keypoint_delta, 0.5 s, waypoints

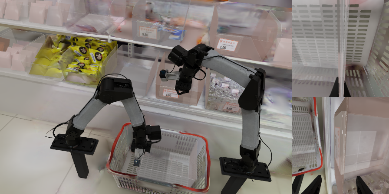R 195 595 783, -5 93 36, 21 -34 92, 60. L 19 955 645, 7 100 5, -98 6 21, 3. Camera 1118, 3 64 76, 100 -4 0

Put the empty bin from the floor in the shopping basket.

R500500500499501496501498504 L502552497510500499501500501
